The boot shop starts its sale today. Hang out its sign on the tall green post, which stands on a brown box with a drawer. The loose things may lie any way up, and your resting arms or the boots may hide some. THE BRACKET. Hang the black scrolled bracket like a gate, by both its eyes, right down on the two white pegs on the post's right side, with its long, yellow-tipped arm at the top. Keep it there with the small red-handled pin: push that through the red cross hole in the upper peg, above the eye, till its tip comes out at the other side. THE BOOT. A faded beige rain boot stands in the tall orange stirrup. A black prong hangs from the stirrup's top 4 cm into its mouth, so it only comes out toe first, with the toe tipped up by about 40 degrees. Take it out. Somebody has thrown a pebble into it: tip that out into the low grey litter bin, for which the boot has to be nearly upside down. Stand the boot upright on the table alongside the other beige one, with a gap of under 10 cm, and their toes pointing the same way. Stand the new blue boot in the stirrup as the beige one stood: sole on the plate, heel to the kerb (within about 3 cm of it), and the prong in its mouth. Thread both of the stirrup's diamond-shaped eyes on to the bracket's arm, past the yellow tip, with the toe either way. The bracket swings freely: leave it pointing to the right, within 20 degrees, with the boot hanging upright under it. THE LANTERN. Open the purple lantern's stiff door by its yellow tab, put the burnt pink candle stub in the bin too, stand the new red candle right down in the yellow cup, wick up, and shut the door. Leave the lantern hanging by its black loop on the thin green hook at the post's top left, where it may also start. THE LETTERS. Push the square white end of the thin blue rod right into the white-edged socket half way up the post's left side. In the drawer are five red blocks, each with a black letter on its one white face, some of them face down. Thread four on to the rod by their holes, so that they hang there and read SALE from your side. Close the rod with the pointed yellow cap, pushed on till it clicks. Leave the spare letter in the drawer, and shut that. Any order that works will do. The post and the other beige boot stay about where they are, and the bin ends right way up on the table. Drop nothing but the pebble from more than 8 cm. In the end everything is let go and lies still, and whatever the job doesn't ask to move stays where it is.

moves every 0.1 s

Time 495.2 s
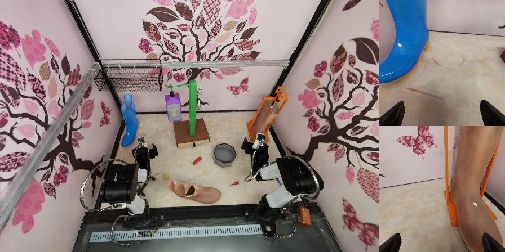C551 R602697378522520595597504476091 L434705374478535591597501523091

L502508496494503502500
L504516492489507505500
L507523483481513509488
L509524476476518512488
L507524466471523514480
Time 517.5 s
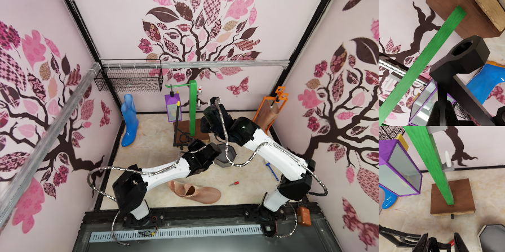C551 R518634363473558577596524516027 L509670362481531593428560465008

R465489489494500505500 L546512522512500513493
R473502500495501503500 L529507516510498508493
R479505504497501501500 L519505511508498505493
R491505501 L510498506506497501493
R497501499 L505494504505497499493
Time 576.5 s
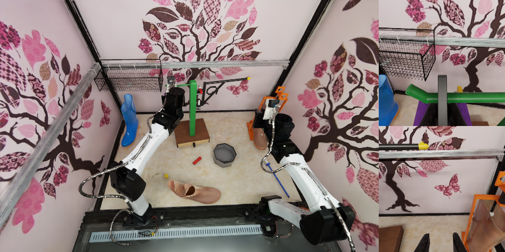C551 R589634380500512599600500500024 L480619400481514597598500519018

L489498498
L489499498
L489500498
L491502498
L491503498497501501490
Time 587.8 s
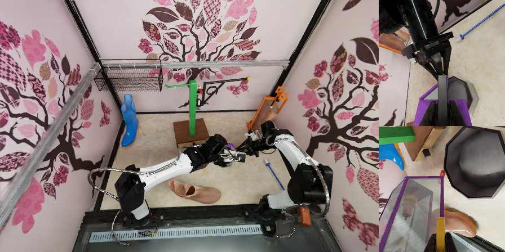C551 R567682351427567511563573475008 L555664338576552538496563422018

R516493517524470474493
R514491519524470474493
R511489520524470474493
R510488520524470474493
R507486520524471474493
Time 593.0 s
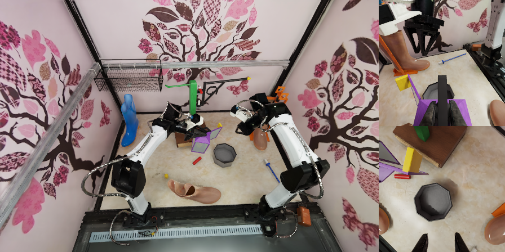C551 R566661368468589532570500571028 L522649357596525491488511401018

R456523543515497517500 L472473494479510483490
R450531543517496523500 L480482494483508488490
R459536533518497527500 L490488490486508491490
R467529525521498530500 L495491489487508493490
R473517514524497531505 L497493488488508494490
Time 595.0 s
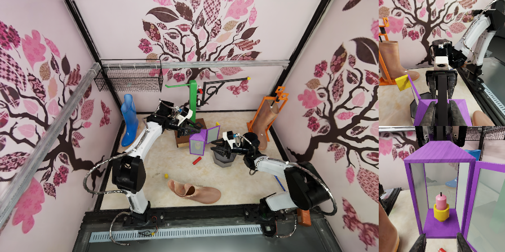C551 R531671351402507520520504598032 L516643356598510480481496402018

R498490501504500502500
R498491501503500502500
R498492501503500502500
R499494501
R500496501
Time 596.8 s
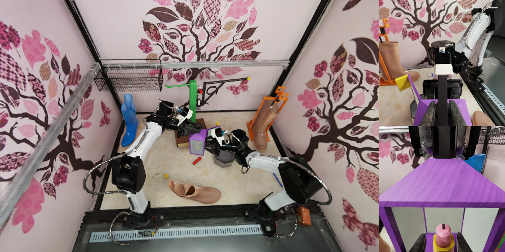C551 R516668353402507519519503598032 L516643356598510480481497402018

R483506507
R488506505
R492505503499501498500
R496504502
R498504502
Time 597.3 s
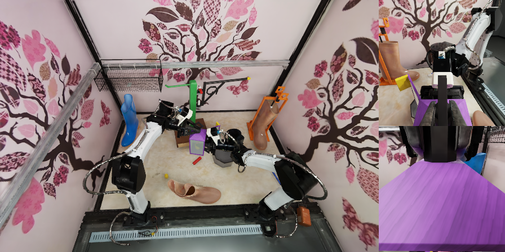C551 R512668355402507520520503598032 L516643356598510481481496402018

R499505501500500499468
R499506500499500499468
R499506500500500499483
R500505500500500499483
R500505500500500499483
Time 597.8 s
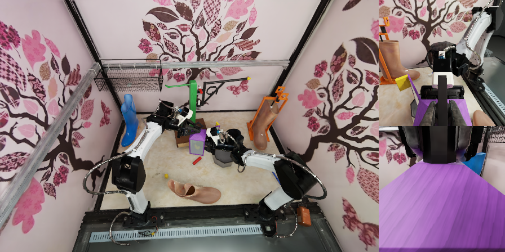C551 R512668355402508520520503598019 L516644356598510481481496402018

R500504500499500498490
R500504500
R500501500498500498490
R500498500497500498490
R500492499497500498490
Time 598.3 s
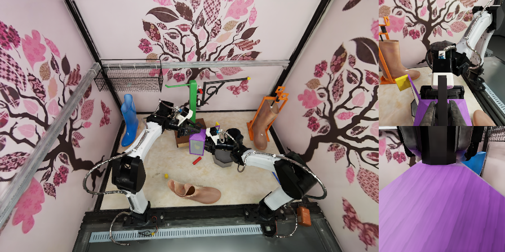C551 R512668355402509520520504598019 L516644356598511481482496402018

R501487499
R501483498
R501478498501500501490
R501476498503500502490
R501476498505500503490
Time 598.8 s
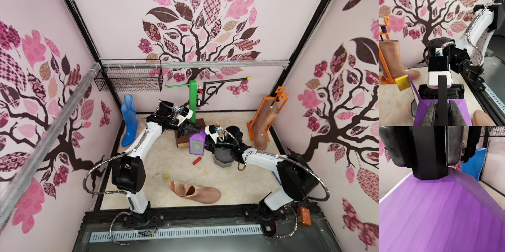C551 R511667356403512519520507598019 L516644356598511481482496402018

R502479498504500503490
R502481498504500503490
R502482498504500503490
R502481498504500503490
R502481498504500503490
R502481498504500503490
R501483498504500503490
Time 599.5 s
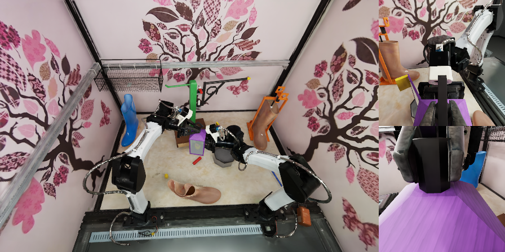C551 R512664355402510520520505598019 L516643356598510481481496402018

R501489499503500502490
R501496500
hold
hold
R502500498
R504500497500499500490
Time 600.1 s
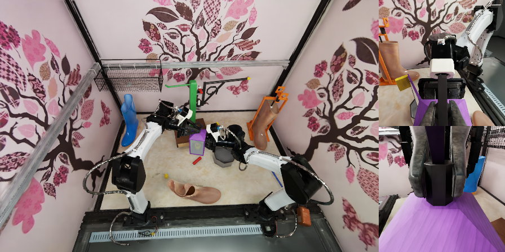C551 R512661355402509520520503598019 L516643356598510480481496402018

R511501494
R517502491499497499490
R527506488498497499490
R533511486497496498490
R538516483495496497490
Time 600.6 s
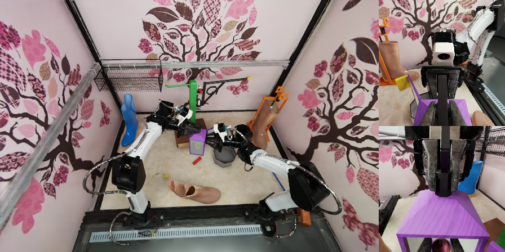C551 R520658353402506519519501598019 L516643356598510480481496402018

R541516483495496497490
R545521486491499495490 L495500501501497501490
R547527490488502493490 L491499502501495502490
R539543499479510486490 L477498501500488503490
R530559506471516480490 L465497501499482504490
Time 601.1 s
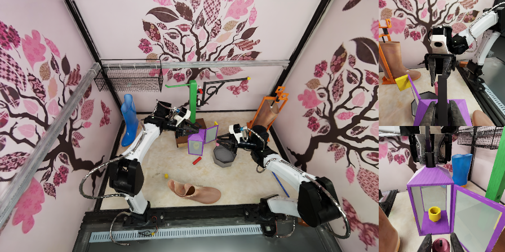C551 R538661353405514526527506596019 L512642355598510485485496401018

R523569508465520473490 L449496498499474504490
R522569511463522468490 L440493498499468503490
R523563510464522465490 L435495495500464501490
R524563507464521464490 L435496495500463500490
R528564503463520462490 L443499497500466499490
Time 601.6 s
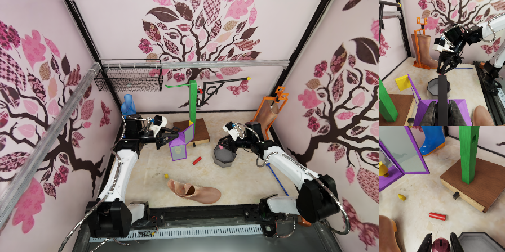C551 R544676360425554537556523580019 L487639347596511524525497403018

R531562500464519461490 L450501501500469498490
R532558497465518461490 L464504504500476499490
R534555494465518461490 L474507507499482500490
R535551492466518460490 L484506511500488500490
R536548491466518460490 L489506513499491501490
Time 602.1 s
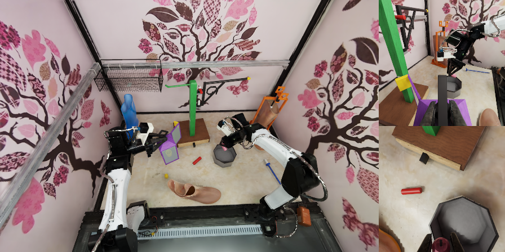C551 R550690366463590524579517558019 L477639343590508543544497410018

R532546494469517462490 L492506514499492501490
R529545496472516464490 L492505514500493501490
R521549498479512473490 L493505514500493501490
R514552499485508481490 L493505513500493501490
R510553494490504488490 L494504512500494501490
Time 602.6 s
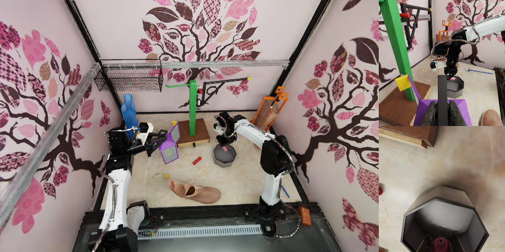C551 R554705371495600507590502544019 L476640344588509547547496412018

R506551493493502493490 L495503509500496501490
R506546489493501495490 L497502506
R507542486492501496490 L498502503
R508534484491501495490
R509528482491500495490
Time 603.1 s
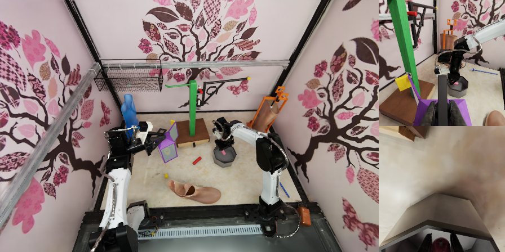C551 R554716372497600506590501543019 L474641347586510550550496413018

R508522483491500495490
R508520482491500495490
R508519482491500495517
R508518482491500495517
R508518482491500495514
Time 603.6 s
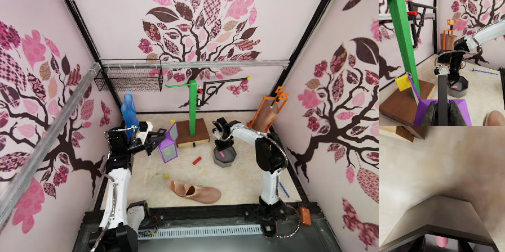C551 R554717372497600506590500543034 L474641347586510550550496414018

R509518482491500495500
R508516483492500496500
R506510487494500497500
R503503493497500498500
R501499498
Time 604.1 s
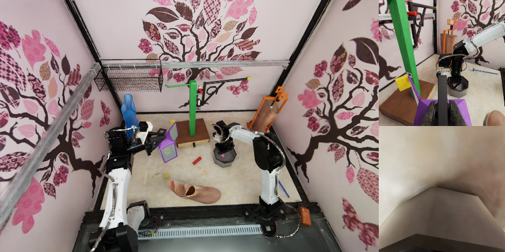C551 R556721367501600499590500543034 L474641347586510550550497413018

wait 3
R499499502
R499499502
R499499502
R499499502
R499499502
R499499502
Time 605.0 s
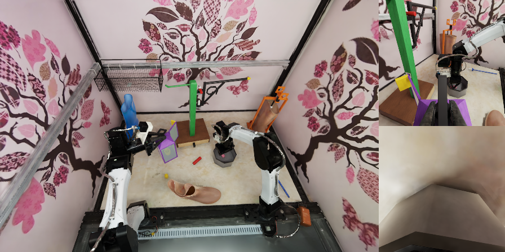C551 R556721367501600498590500543034 L475641346587510549549496413018

R499499502
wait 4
R501497498499500500500
R502494495498500499500
R503485493497500499500
R505477491496500499500
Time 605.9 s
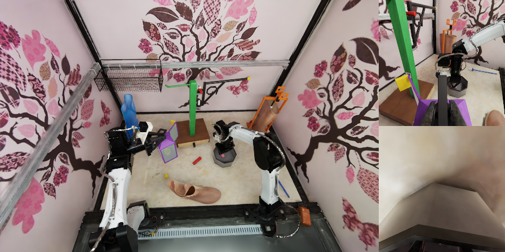C551 R556719367502600497590500543034 L475641346587510549549496413018

R505465491496500499500
R505455490497499499500
R501448494499494500500 L496499500498494500490
R498445496501489501500 L491500501497488500490
R487461498502476502500 L486498496497481500490
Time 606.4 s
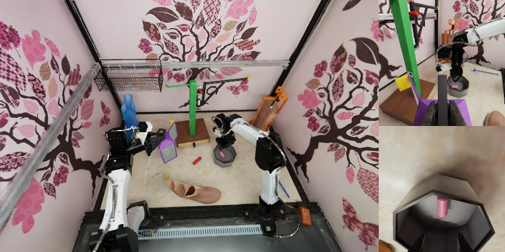C551 R555706368502600497588500547034 L474640346584510553553497415018

R478478496502463502500 L482497491497476499490
R471493492501455501500 L485499489498479499490
R469501493500451500500 L488501491499484499490
R468506494500451499500 L491505499497489499490
R469509494499451498500 L492508505496492499490
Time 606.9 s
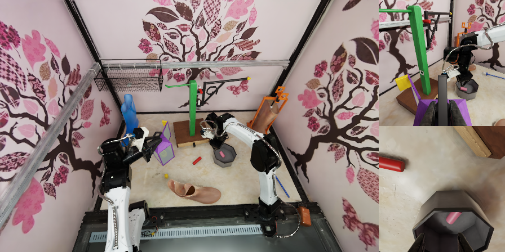C551 R543703367502600500552499585034 L471636340574508566566500425018

R470508492499451498505 L494508507496494499490
R470507492500451499505 L495507506497495499490
R469507488499451499500 L495506505498496499490
R468508486499452499500 L496505505498496499490
R468508486500456499500 L496504504498497499490
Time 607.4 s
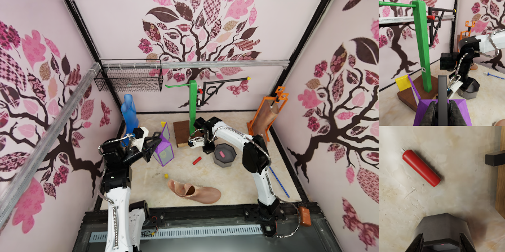C551 R529707363503600502496498600038 L470638341572510568569497427018

R471508485500461499500 L498501503
R476507488500467500500
R480506492500472500500
R484506495500476500500
R486507496500478500500
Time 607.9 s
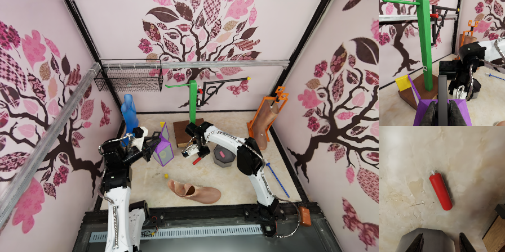C551 R520709358503600503460499592038 L469639341571510570570496429018

R488507495500478500500
R488508495499479499500
R489508496499480499500
R490509497499481499500
R495508496499485499500
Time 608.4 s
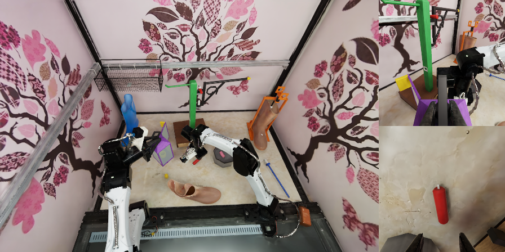C551 R516712357503600503441500581038 L469638342571510570570497429018

R496506497499488499500
R497504498499492500500
R498504498499494500500
R499503498499496500500
R499503498
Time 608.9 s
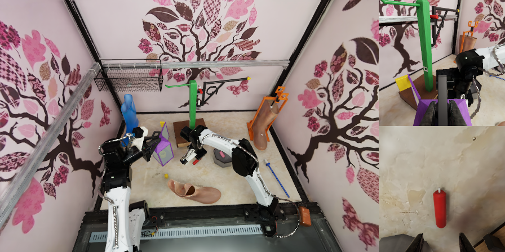C551 R515713357503600503435500576038 L469638342571510570570497429018

R500503498
R500502498
R500502498
R500502497
R500502497
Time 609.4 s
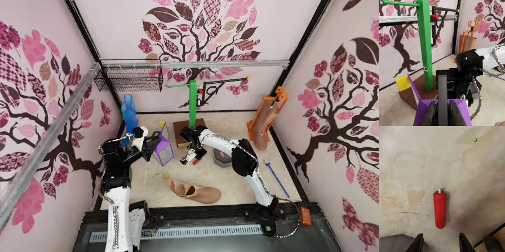C551 R515714357503600503434500575038 L469638342571510570570497429018

R500501498
R501501498
R501501499
R501501499
R501501498
R501501499
R501501499
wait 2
R500503501
R498506502501500501500
R497512503
R496516504502499502500
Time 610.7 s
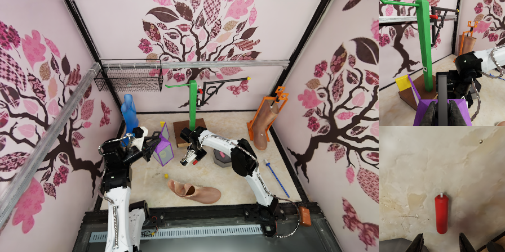C551 R515716356504600502433501575038 L469638341571510569570497429018

R496519505502499502500
R496522504502499502500
R496522504
R497520504
R497516504502500501500
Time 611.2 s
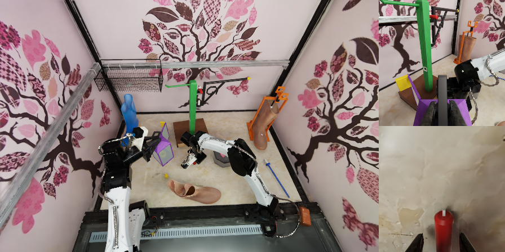C551 R515725355504600502433501574038 L469638341571510569570497429018

R497513504
R498509503
R500506502501500500500
R500503502
R499503502
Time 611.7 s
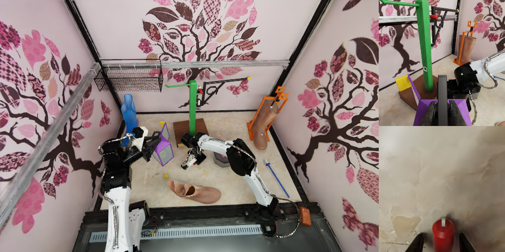C551 R515727356504600502433501574038 L469638341571510569570497429018

R499503502501500500462
R499503502501500500462
R501503501500500500482
R501503501500500500482
R501503501500500500482
R502499499499500499490
R504495497499500498490
R504486497
R504478497
R502474499
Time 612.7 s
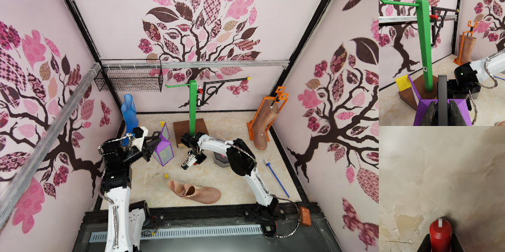C551 R516727355505600501433503574019 L469638341571510569570497429018

R497472504502500501490
R496476505
R499482503
R500483502
R499483503
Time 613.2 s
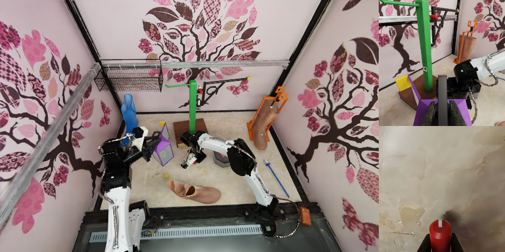C551 R516724355505600501433503574019 L469638341571510569570497429018

R499483503
R498484503
R498486503
R499488503
R499490503
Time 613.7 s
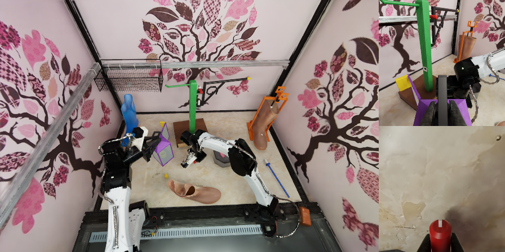C551 R515721356505600502433502574019 L469638341571510569570497429018

R499494502
R499498501
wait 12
R496499500499502504490
R492497501498504509490
R490491500497508515490
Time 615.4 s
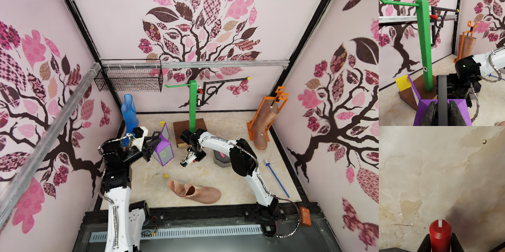C551 R514720356501600503434498575019 L469638341571510569570497429018

R491485498496510520490
R492476499496513524490
R489470500496514528490
R487465501495516533490
R486462500493518537490
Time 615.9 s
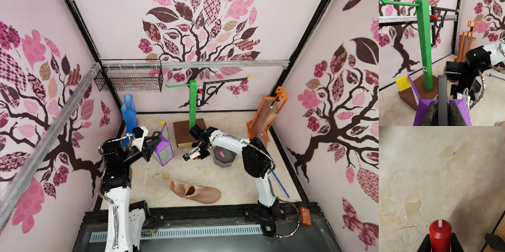C551 R514711356474597501449486585019 L469638341571510569570497429018

R488456500492519542490 L504502500500504502490
R488450500492520546490 L509504500500507503490
R490444501492519548490 L521505501499516506490
R491439502492518549490 L530504502499524507490
R494434502492516550490 L543499505500534507490
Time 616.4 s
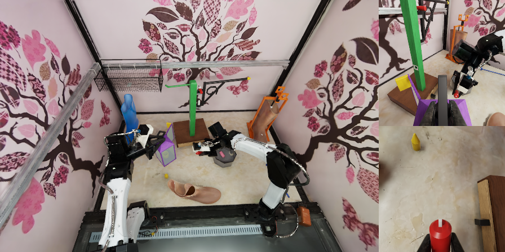C551 R517696354433574506485479597019 L475641344581516557558495419018

R498432500492514550490 L550498507502540506490
R503428498492511550490 L558499509502543504490
R507425496493508550490 L561498509504544500490
R512427495493506546490 L556499507504538497490
R516431493494504542490 L549500506503533495490
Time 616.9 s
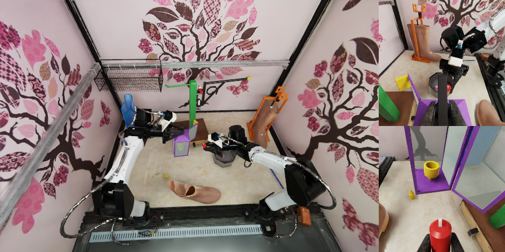C551 R523677353407531517515492599019 L498644356597522512513496401018

R516442493496502534490 L535497499501524494490
R516453492498501527490 L526493495500519493490
R512468493500500518490 L520492489500516493490
R509480494501500511490 L521490488499515492490
R505487495502499507490 L521491488498515492490
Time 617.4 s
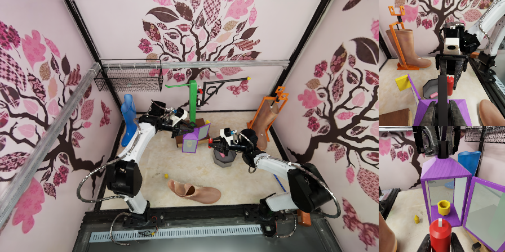C551 R528667352402509520520503598019 L509646359598520494494500400018

R503491496502499504490 L521492487497514492490
R502494497503499503490 L516492488496512493490
R502495497503500502490 L512492488496510493490
R502495497503500502490 L507490489496507494490
R502496497503500502490 L503490489496506494490
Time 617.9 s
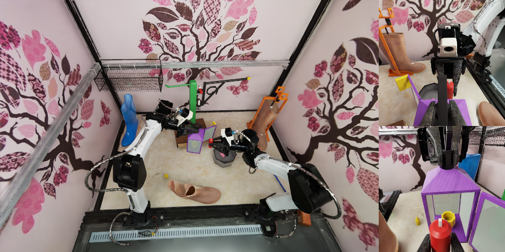C551 R528665352402507520520503598019 L514647359597518486486501401018

R502496498502500502490 L501489489496505494490
R501497499 L501489490496505494490
R501498500 L501489490496505494490
L501489490496505495490
L501490491496504495490
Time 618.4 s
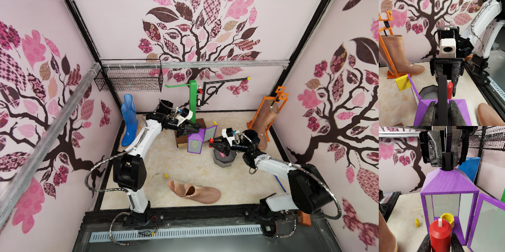C551 R529664352402505520520502598019 L514645358597516484484500401018

L501493492496503496490
L500497494497502498490
L500499496
L499501498
hold
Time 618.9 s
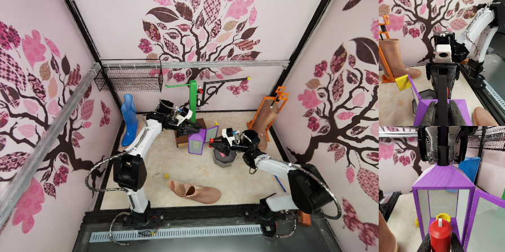C551 R529664352402505520520502598019 L515644356597513481481498402018

hold
hold
hold
hold
R499501501
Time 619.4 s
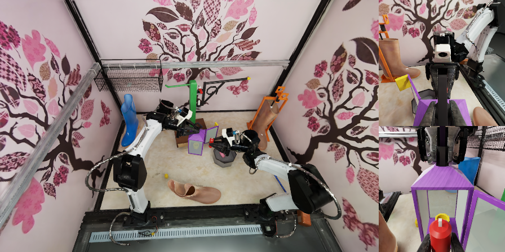C551 R529664352402505520520502598019 L515644356597513481481497402018

R499501501
R497501502
R495501503
R492502504
R490502505500501499490
R489502506
R489500507
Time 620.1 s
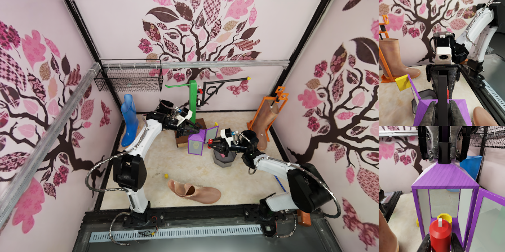C551 R527665351402506519519503598019 L515644356597513481481498402018

R489499509
R488498509
R488498508
R487498508
R488498508
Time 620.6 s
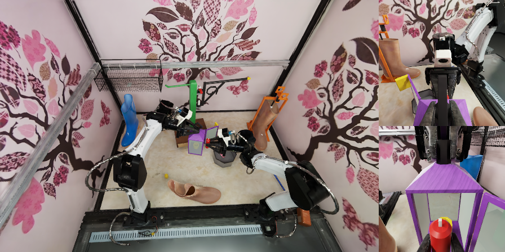C551 R524666352402506519519503598019 L515644356597513481481498402018

R488498508
R488497508
R488496508
R487495508502501500490
R487495508
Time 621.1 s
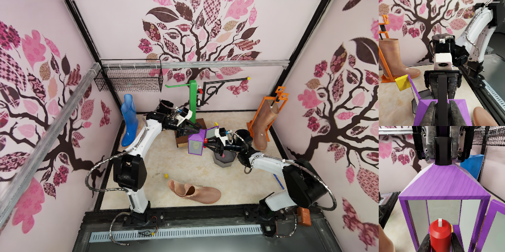C551 R521666353402506519519503598019 L515644356597513481481498402018

R489495508
R490496507
R490496507
R488495507
R487496508
